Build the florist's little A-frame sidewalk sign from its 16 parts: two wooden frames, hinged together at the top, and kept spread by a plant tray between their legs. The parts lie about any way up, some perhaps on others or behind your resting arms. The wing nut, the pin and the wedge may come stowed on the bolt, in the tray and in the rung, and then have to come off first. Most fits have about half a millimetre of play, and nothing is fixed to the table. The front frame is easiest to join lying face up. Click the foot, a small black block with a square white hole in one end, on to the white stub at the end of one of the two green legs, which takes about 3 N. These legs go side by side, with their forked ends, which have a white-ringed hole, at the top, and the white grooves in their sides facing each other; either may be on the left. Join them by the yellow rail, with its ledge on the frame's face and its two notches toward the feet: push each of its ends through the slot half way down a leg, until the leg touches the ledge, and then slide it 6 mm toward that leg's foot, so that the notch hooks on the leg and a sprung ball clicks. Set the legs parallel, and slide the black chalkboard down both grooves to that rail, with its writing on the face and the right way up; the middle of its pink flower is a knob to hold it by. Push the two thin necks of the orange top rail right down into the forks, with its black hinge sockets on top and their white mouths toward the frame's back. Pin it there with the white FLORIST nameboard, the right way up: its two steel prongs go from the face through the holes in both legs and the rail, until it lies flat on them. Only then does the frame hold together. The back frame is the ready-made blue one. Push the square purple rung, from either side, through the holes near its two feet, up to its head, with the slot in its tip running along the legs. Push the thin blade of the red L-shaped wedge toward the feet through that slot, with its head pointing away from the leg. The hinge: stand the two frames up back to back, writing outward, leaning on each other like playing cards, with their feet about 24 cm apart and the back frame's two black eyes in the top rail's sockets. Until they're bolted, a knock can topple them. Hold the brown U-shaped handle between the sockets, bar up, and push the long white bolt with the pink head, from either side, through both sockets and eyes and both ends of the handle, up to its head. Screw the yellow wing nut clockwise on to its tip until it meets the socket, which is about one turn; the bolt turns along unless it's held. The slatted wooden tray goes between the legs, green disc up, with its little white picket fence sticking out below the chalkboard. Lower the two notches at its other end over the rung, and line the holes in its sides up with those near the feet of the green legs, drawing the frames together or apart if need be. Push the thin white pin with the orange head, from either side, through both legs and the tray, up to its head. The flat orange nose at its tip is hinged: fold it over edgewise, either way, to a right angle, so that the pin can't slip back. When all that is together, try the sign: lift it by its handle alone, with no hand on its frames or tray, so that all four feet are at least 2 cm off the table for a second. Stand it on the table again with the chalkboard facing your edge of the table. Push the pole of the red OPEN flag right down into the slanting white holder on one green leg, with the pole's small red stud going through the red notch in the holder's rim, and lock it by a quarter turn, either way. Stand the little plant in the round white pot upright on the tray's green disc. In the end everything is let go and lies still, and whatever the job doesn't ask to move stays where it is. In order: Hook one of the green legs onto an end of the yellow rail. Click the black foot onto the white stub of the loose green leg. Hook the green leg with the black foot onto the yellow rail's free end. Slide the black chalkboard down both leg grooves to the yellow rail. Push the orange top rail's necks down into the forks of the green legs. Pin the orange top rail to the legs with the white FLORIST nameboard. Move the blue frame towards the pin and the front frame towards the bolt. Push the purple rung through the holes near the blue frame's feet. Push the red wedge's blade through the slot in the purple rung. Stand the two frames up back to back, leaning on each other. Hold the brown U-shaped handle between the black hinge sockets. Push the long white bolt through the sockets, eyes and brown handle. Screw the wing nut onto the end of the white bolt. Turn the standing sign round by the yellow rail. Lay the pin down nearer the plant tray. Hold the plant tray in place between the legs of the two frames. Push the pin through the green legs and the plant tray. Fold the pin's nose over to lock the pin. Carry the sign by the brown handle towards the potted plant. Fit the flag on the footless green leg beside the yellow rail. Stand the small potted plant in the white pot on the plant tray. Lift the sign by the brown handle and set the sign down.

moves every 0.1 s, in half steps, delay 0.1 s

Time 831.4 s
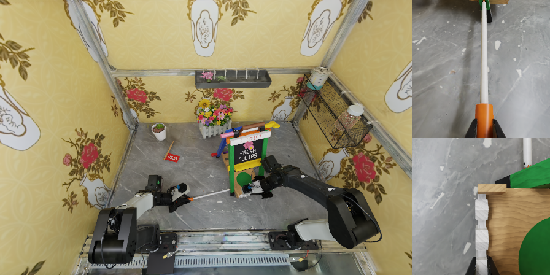C549 R551709336451587500476486596011 L476710330582554518526493404016

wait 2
L500504502
L500504502
L502506502
L500506502
L502506502
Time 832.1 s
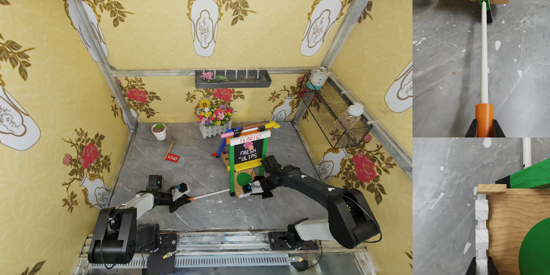C549 R551709336451587500476486596010 L476711330582554518526493404016

L502506502
L502506502
L502506502
L502506502
L502506502
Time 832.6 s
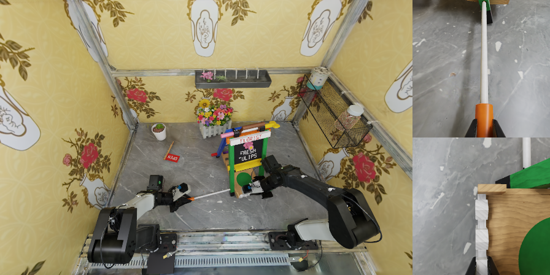C549 R551709336451587500476486596010 L477711330582554518526494404016

L502504502
L504504502
L504504502
L504504502
L502504502
